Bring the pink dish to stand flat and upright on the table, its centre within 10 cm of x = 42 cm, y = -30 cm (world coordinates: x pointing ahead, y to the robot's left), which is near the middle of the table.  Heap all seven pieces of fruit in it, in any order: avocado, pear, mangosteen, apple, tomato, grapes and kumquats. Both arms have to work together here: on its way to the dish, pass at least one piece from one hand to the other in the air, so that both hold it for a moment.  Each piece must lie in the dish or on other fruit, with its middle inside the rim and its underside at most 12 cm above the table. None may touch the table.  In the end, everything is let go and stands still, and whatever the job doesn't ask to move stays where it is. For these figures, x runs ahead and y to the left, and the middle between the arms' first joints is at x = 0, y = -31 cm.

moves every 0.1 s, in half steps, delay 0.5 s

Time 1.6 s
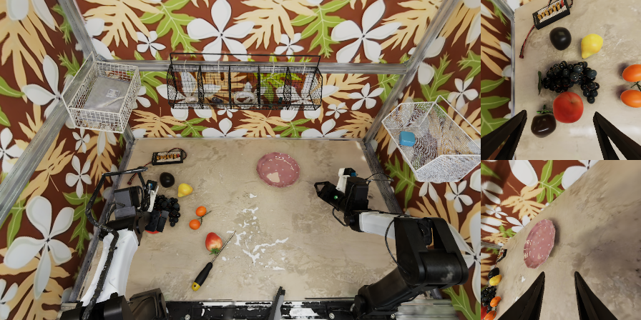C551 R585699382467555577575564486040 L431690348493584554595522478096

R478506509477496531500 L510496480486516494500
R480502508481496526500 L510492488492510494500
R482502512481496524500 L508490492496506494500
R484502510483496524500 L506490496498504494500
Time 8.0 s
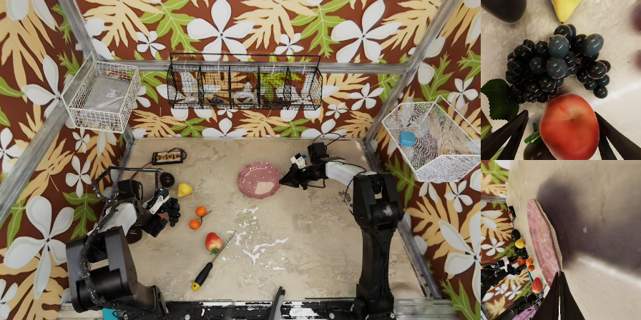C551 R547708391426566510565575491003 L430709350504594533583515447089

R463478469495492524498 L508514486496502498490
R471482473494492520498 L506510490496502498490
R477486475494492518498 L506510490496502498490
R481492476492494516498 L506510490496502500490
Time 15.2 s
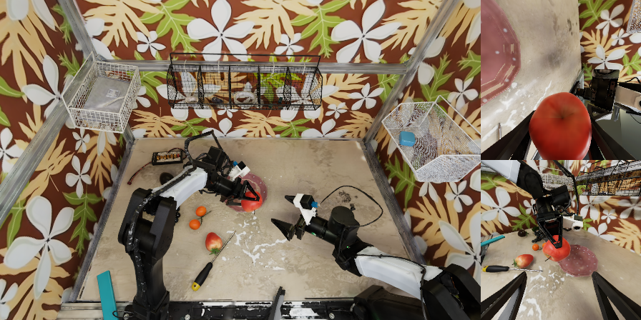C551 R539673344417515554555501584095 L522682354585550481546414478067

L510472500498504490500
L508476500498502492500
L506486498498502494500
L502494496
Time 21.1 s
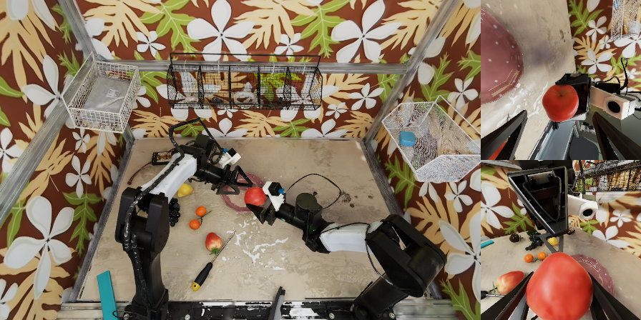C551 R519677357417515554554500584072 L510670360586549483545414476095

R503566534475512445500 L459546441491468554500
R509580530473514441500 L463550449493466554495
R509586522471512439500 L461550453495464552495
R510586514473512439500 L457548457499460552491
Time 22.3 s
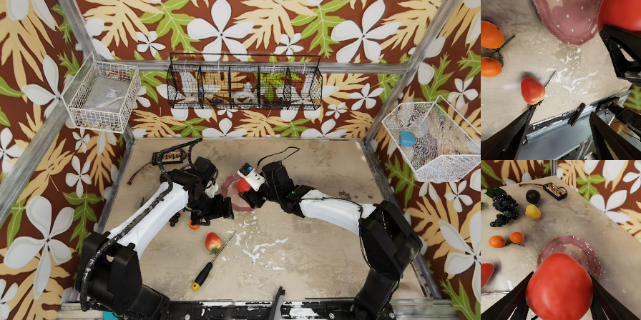C551 R513689372446567551560489579072 L493684335536593501593464506085

R510532494498500488500 L472522487506478518500
R506532494500500490500 L474522483506482516500
R506534494500500492500 L474522481504484514500
R504530494500500494500 L476518487504486512500
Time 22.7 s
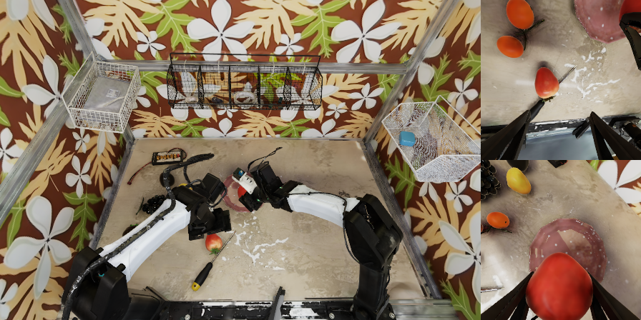C551 R515699372460579546561485578072 L489689329520598508596479518085

R506530494500500494500 L480514492502488510500
R508538492498500492500 L482512494502492508500
R510542490498500492500 L484510494502494506500
R510542488498500492500 L484512494502494506500
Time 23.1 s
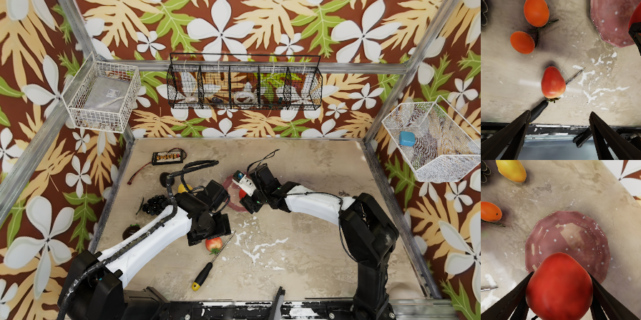C551 R516702372462580546561484578072 L487691327514598511596484524085

R512534488498500492500 L484512492500494506500
R510526490498500492500 L486508494500496506500
R508524490498498494514 L492504496
R510524490498500492512 L494502498
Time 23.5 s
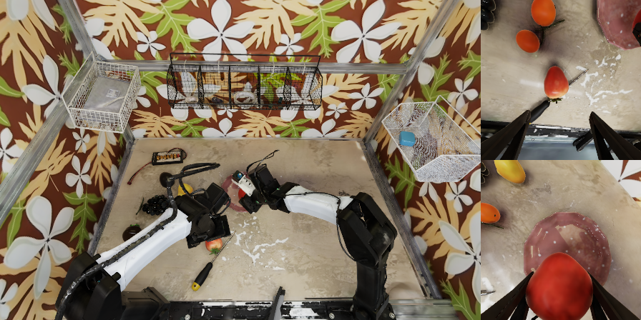C551 R515703373461580547561484578072 L487691327512598512595485526085

R510524490498500492507 L496502496
R510524490498500492500
R508518490498498494500
R504510494
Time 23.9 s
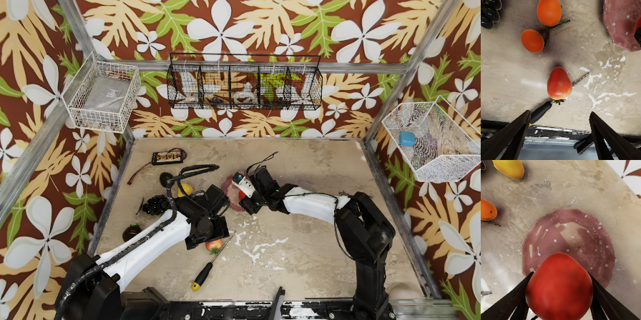C551 R515704372462580547561484578080 L485692327509599513595487528085

hold
hold
hold
hold
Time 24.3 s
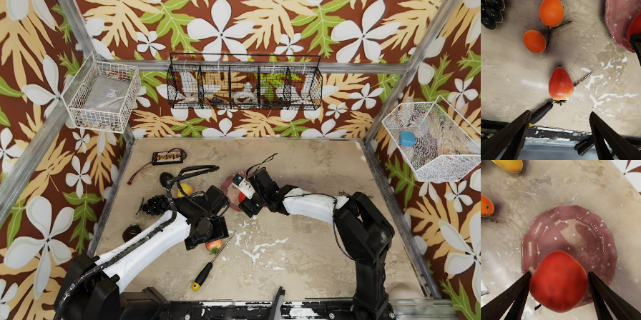C551 R516707371464581546560483578083 L485693326509599514595488528085

R502480494 L500518500506508498500
R502462490 L500536502512514496500
R506434482 L504550508520522494500
R507402478 L513548522526528489500
R506382480504502506500 L519538532530528487500
R514374480504504510500 L525542541526522489500
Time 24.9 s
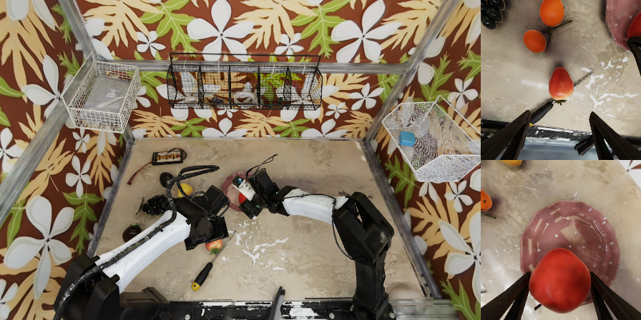C551 R516707371464581546560482578083 L484693326509599513595488528085

R529382477502506510500 L529550547522516489500
R551406471498510508500 L529548547518512492500
R565424470496510508500 L525546541514508494500
R577448466492510508500 L521522536512504494500
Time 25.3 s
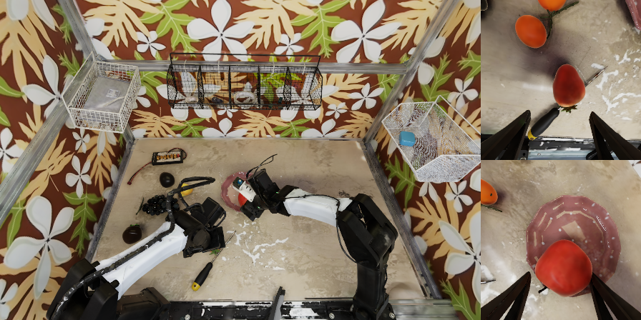C551 R518702367466583544558482579083 L483703323511598517597486518085

R589470466490510508500 L517506532512502494500
R589476466490510508500 L513502526510502496495
R583476464490508510500 L509506522506502498495
R577470466492506512500 L506506516504502500490
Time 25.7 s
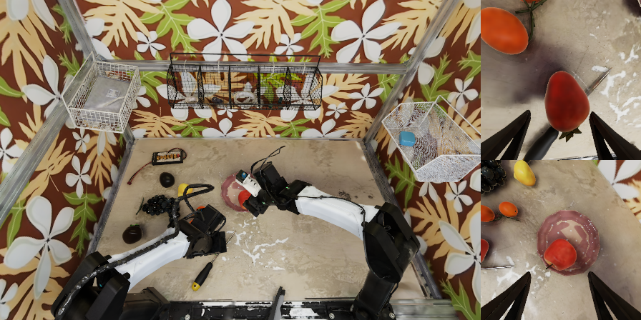C551 R521687364463580547560482578083 L485712326515597521598483511085

R577472466494506512500 L504506514504502500490
R577474464494504512500 L504504514504502500490
R575476464492504510500 L504502514504502498490
R575478464492502510500 L504504512504502500490
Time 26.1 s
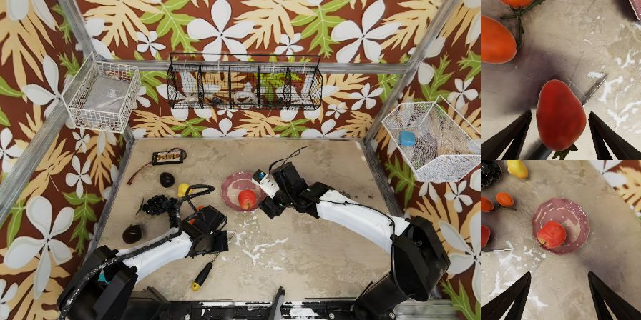C551 R536685359465582546565486575083 L487713328517596524598480510081

R575480462492502510500 L504502512504502500490
R575484456492502510500 L502502508502500500490
R567484456492500510500 L502500506502500500490
R545486465494496508500 L500500506502500500490
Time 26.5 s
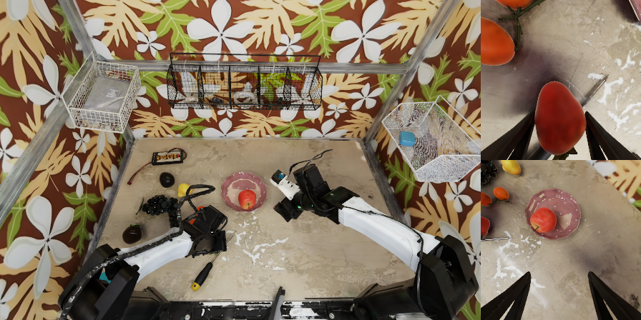C551 R549682356464581546570490571083 L487713328517596524598480510066

R535488467494496508500 L500500506502500500490
R529492469492496506500 L500500506502500500495
R531492469494496506500 L502500506502500500495
R527492471494496506500 L500500506502500500495
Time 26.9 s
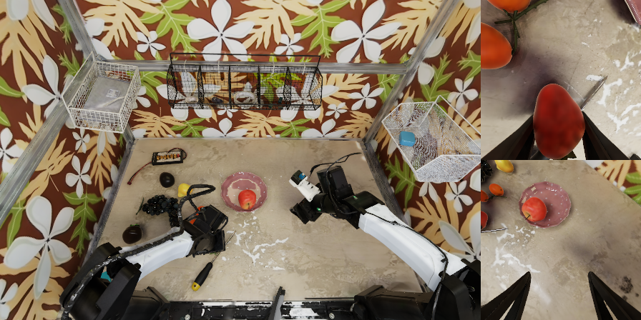C551 R562680352464581546574494567083 L487713329517595525598480509058

R521492473496496506500 L500500506502498498505
R515492474496496506500 L500500506
R513492476496496506500 L500500506
R513492478496498506500 L502500506
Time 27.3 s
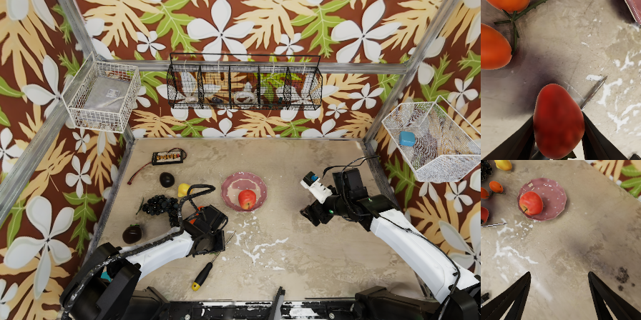C551 R568679350463581545574496567083 L487713329517595525598480508057

R515492478496498506500 L502500506
R511492478496498506500 L500500506
R506494480496498506500 L500500506
R500494482496496506500 L502500506
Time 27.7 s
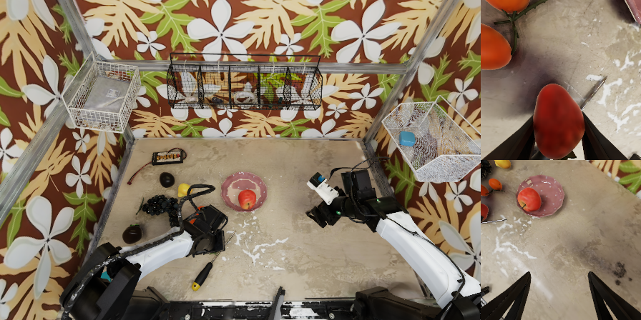C551 R572678349463581545574497567083 L487713329517595524598480508057

R498496484498496506500 L502500506
R498494486498498506500 L502500506
R498494486498498506500 L502500506
R498494488498498506500 L500500506
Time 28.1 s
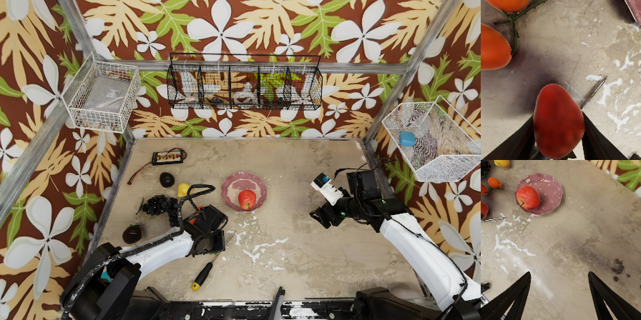C551 R574678348463582544574498567083 L487713329517595524598480508057

R498496492 L502500506
R498500494 L500500506
L502500506
L502500506
